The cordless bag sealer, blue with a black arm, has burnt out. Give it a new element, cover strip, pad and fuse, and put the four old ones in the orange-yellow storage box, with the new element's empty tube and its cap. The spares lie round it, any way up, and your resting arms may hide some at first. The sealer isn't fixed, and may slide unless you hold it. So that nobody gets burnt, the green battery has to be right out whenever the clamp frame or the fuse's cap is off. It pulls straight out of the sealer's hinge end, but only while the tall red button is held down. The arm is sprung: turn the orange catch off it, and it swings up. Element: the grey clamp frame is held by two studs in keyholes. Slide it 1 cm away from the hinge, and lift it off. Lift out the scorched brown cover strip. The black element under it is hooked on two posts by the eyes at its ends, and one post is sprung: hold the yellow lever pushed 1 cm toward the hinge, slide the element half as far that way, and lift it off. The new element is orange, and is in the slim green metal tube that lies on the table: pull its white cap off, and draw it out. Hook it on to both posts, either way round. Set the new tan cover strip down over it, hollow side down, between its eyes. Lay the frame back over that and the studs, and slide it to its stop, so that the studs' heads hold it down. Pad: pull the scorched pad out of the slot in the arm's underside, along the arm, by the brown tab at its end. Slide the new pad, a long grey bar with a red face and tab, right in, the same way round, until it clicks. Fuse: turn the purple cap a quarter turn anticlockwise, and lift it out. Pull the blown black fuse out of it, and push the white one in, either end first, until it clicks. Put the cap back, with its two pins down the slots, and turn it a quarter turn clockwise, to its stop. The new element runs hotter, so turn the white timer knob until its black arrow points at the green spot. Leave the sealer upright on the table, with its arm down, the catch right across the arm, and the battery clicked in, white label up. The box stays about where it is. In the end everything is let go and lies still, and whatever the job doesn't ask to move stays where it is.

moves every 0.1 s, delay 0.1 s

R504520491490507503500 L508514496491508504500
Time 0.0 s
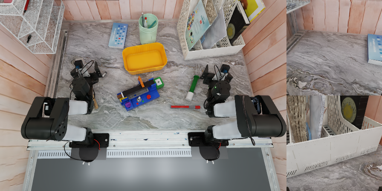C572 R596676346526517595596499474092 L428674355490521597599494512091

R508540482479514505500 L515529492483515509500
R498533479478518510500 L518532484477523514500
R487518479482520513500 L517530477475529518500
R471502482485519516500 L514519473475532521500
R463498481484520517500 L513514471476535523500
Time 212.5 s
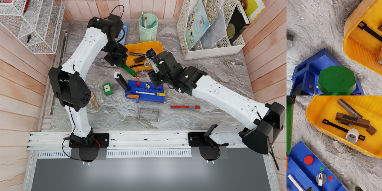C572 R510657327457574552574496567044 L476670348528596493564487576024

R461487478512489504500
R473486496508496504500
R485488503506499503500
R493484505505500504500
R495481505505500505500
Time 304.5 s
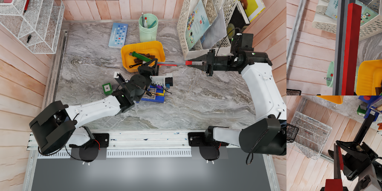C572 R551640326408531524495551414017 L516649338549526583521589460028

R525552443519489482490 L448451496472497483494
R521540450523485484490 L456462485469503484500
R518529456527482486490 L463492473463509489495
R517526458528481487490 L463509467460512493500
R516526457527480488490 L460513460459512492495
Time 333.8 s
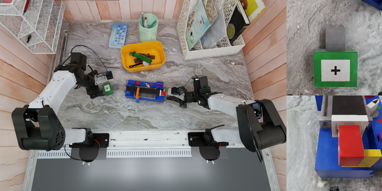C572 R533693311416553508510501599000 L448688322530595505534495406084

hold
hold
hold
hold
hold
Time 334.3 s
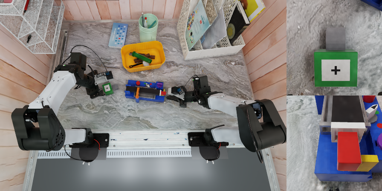C572 R533693311416553508510501599000 L448688322530595506534495406084

hold
hold
hold
hold
hold
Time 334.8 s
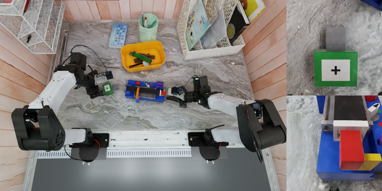C572 R533693311416553508510501600000 L448688322530595506534495406084

L503507504501500500500
L507514509503500500500
L509521508502500500500
L510525506500500500500
L508524505
L506521504498499500500
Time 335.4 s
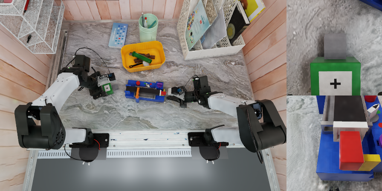C572 R533693311416553508510501600000 L450694323530595506533496406084

L505515505499499501495
L504513505499499501495
L502510503499499501488
L500508502498498501490
L499507501498498501495
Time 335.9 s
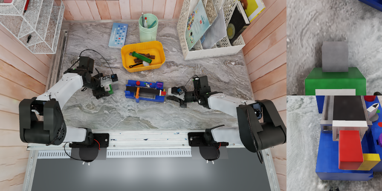C572 R534693311416554508510501600000 L452697324531595507533496406071

L499507500
L499507500
L499507500
L499505500498500501492
L499503500499500501492
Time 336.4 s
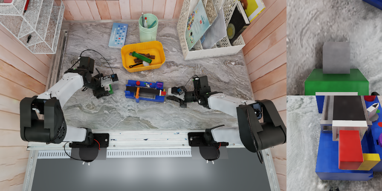C572 R534693311416554508510501600000 L452698324530595505534494406068

L499501500500500501484
L499500501501500501484
L499500501501500501484
L499500500500500501484
L499500500500500501492
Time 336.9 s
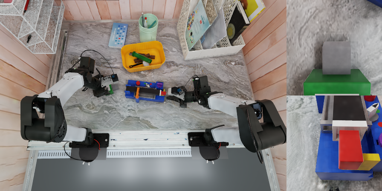C572 R534693311416554508510501600000 L452698324530595505534494406056

L499500500500500501492
L500491497501507501492
L500481493501515502490
L506481495502526501490
L513482498503534500490
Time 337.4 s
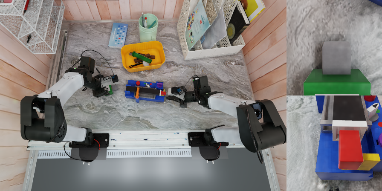C572 R534693311416554508510501600000 L452697323528596502525495403056

L519490500502535498490
L522499498499533498490
L518503496497523497490
L514501496498514497490
L510498497499507496490
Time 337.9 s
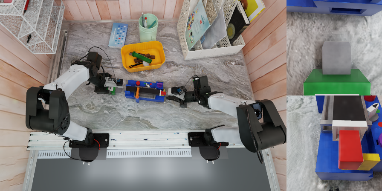C572 R534693311416554508510501600000 L457698323526596493492495400056

L508497498500504496490
L507497499500503496490
L506497499499502496490
L506497499499502496490
L505497499499502496490
L505496499499502496490
L505496499499502496490
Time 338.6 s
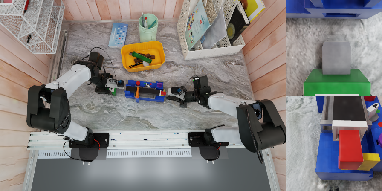C572 R534693311416554508510501600000 L458698322526596493490496401056

L505496499499502496490
L505496499499501497490
L503496500
L502497500
hold
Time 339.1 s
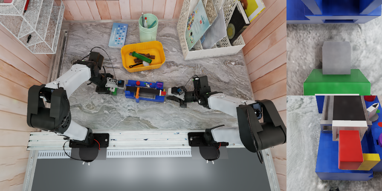C572 R534693311416554508510501600000 L459697322528596492489495401056

hold
hold
hold
hold
R497502500500501500500 L502500500
R495504501500502500500 L504500499
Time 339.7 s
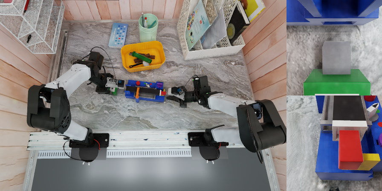C572 R533693312416553509510500599000 L459697322529595492488495401056

R494505501 L505500498500498501490
R496506498 L507500498
R499508496497502499500 L507500498
R501510494496502499500 L505500499501498501490
R502510493496502499500 L502500500
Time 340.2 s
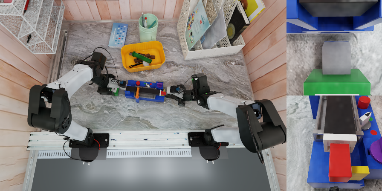C572 R532692313416552512512497599000 L462697321528595490488494401056

R501510492496501499500 L500500501502498501490
R501509493496501499500 L499500501502498501490
R501508494496500499500 L499500501502498501490
R501505497
R501504498
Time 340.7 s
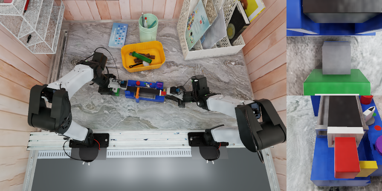C572 R532694312416553511513500599000 L462697321529595491489494401056

R501502498
hold
hold
hold
hold
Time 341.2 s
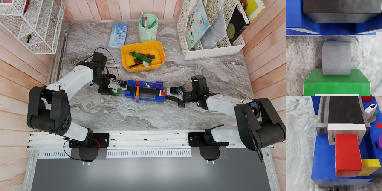C572 R532694312416553510513500599000 L462697321528596492490495401056

hold
hold
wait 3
R498499500 L502499501500501501490
R496500500 L504498503
R497500500 L505498503
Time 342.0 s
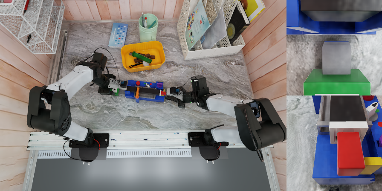C572 R532694311416554510512501599000 L462697321527596492489495401056

R497500501 L506498503
R498499502 L506498504
R498498502 L506498504
R498498502 L509497504
R498498502 L513497504
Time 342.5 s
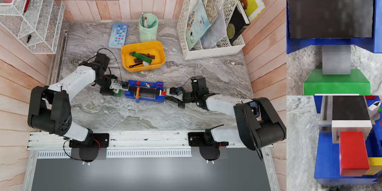C572 R532695311416554509512502599000 L464697320526596492489495401056

R498498502 L517497504
R499499502 L518497502
R498499502 L516498502
R497499502 L514499502
R498500501 L514499503
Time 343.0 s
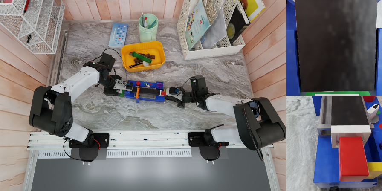C572 R531694311416553510512501599000 L469697320526596493488496401056

R499500501 L515499503
R499499501 L517499503
L519499502
L518499502499501496490
R498499501 L515500502499501496490
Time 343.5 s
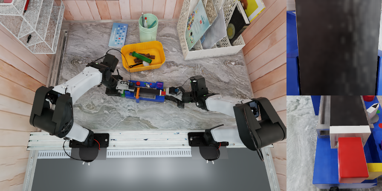C572 R531695311416554510513501599000 L470696319523597493491495401056

L514500503499502492490
R498499501 L513500503498503489490
R501499501 L510501504498502487490
R503499501 L508502504498502486490
R503499501 L509502503498502487490
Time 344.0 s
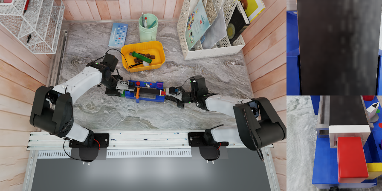C572 R531695312416554510513501599000 L470697319526596492490495401056

R503499501 L508502503499502489490
R502499500 L506501503499502491490
R502499500 L505501503499502492490
R502499500 L504500504499501494490
R502499500 L504500503499501494490
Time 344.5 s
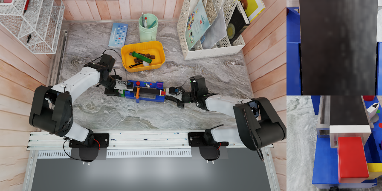C572 R531695312416554510513501599000 L470697319530595492489495401056

R502499499 L504500503499501494490
L504500503499501494490
L504500503499501495490
L504500503499501495490
L504500503499500495490
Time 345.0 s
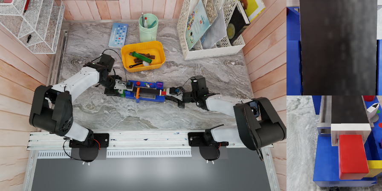C572 R532695311416553510512501599000 L470697319532594491489494401056

L504499503500500496490
L504499503
L504498503
L504498503
L504498503
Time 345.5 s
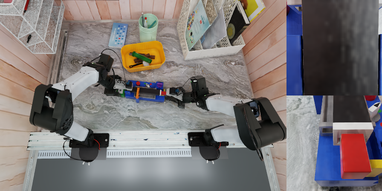C572 R532695311416554509512501599000 L470697320534594490488494401056

L503498502
L503498502
L502498501
L502498500
L502498500
L502498501
L501498501
L501498501
L501498501
L502498500
L502498500
L501498501
L501498501
R500499501 L504498500500500502490
R500499502 L508498499500500504490
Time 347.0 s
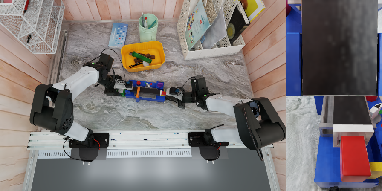C572 R532695311416553509512501599000 L471697320535593491489495401056

R498499501 L509498498500500506490
R495499500 L510499497500500507490
R494498501 L511500495500501507490
R494498501 L513499495501502506490
R495498501 L511498496500502503490
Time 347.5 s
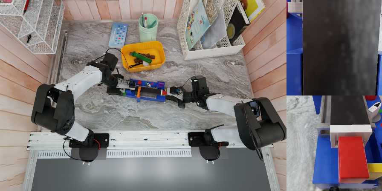C572 R532695312417554510514503599000 L473697320527596492489495401056

R494498501 L510499497
R494497501 L508499498500501496490
R494497500 L506500498499502493490
R496497501 L504501499499501491490
R498497501 L501502499499501491490
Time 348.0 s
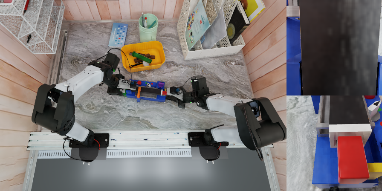C572 R532695312417554510514502599000 L473696321529595492490495401056

R499497501 L500504497499501492490
R499498501 L500504496499502494490
R499498500 L499504496499502495490
R499498500 L498503497500502497490
R499498500 L497504496500501497490
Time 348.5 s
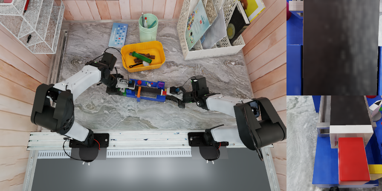C572 R532695312417554510514502599000 L473696321533594491489495401056

R499498500 L497503496
L497503496
L498502496
L498502496
L498502496
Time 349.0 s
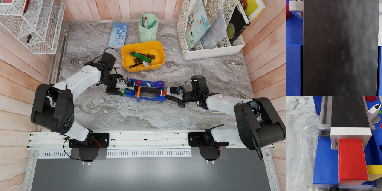C572 R532694312416553510512501599000 L473697321533594491489495401056

L498502496
L499501496
L500499497
L500498497
L500498497
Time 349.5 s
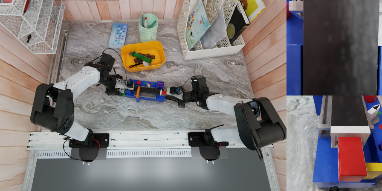C572 R532694312416553510512501599000 L472697321535593491489495401056

L500498497
L500498498
L500498498
L500498499
hold
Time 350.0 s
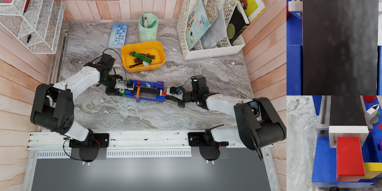C572 R532694312416553510512501599000 L472697320535593491488495401056

hold
hold
hold
hold
hold
L501499501500500500522
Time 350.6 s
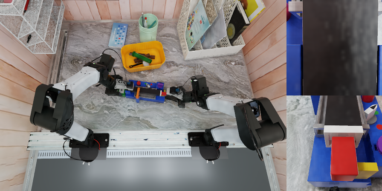C572 R532694312416553510512501599000 L472697320535593491488495401056

L501499501500500500522
L497502501500500503515
L490513500498499508500
L488516499497499509500
L488516499497499509500
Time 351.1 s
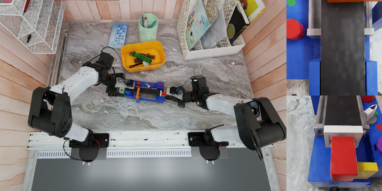C572 R532694312416553510512501599000 L475693320542590492486498401076

R509504487496499498500 L488514499498499509500
R518507475492498497500 L490509500499499507500
R520508471491496497500 L492505500500499506500
R523497475493497498500 L491500494497500504500
R524484482496497500500 L490495488494501504500
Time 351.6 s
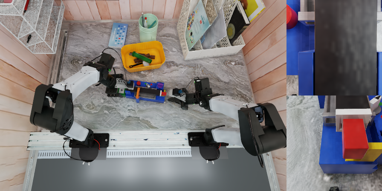C572 R538694307418556507513505599000 L472696320535593490487494401076

R523472493501499501500 L488482489495501502500
R520466502504500502500 L485471493497500501500
R512476500502499502500 L485468499500499499500
R507486496499498502500 L488469501
R503494493497497502500 L492474501502500498500
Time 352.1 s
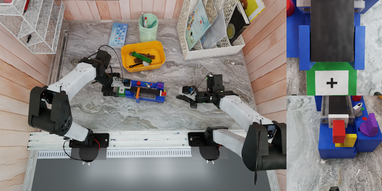C572 R545685309418555514516499599000 L468689320534593488488492401076

R501495495498498502500 L495480500
R501495498 L496482500502500498500
R500495500 L496483501503500498500
R500495501 L498486501503500498500
R500495501 L498485501503500498500
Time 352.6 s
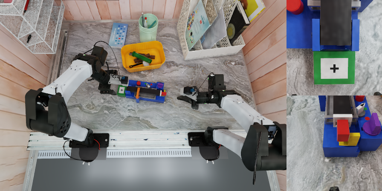C572 R546684308417555512514500599000 L466685320533593488488492401076

R499496500 L497485502503500498500
R499497500 L496483503503500498500
R499497500 L497485502503500498500
R499497501 L499488500503500498500
L500491499502500498500
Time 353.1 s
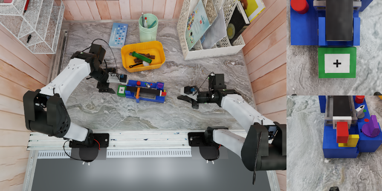C572 R546683309417554512514500599000 L465683321534594489488493401076

L500491499502500498500
L500492499
L500492500502500498500
L500493500502500498500
L501495500
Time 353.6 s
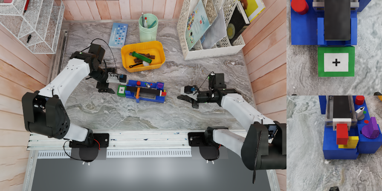C572 R546683309416553511514501599000 L465682321534594490487494401076

L501497500
L502498500
L502499500
L502499500
hold
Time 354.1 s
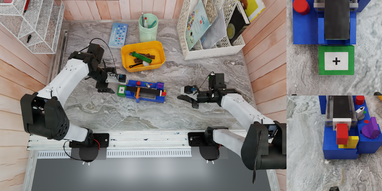C572 R546683309416553511514501599000 L465681321535593490487495401076

hold
hold
hold
hold
R500500500501500500540
R500500500501500500540
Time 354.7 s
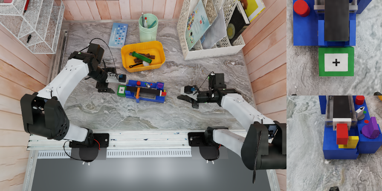C572 R546683309416553511514501599026 L465681321535593490487495401076

R500500500500500500540
R500500499500500500532
R500500499500500500524
R500500500500500500509
hold
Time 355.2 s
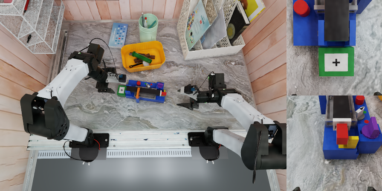C572 R546683309416553511514501599069 L465681321535593490487495401076

hold
hold
hold
hold
hold
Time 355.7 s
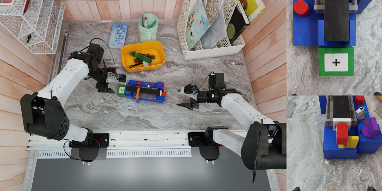C572 R546683309416553511514501599069 L465681321535593490487495401076

hold
hold
hold
hold
hold
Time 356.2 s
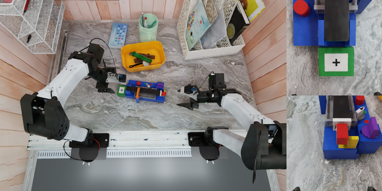C572 R546683309416553511514501599069 L465681321535593490487495401076

hold
hold
hold
hold
hold
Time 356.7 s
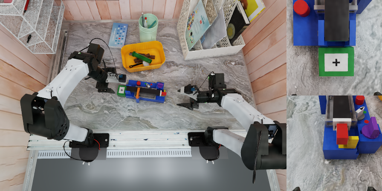C572 R546683309416553511514501599069 L465681321535593490487495401076

done
